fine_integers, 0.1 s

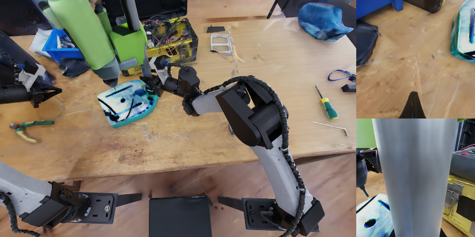R 454 144 104, 35 93 6, 94 -35 0, 31. L 396 484 77, 57 -54 -62, -68 -73 2, 0. Camera 61 -2 557, 43 2 -90, 3 -100 -1
45441,14419,10423,-14167,-9814,-15045,3054,39587,48361,7666,23858,-9206,11455,0

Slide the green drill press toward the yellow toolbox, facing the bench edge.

45502,14328,10488,-14165,-9808,-15052,0,39573,48348,7673,23843,-9225,11443,0
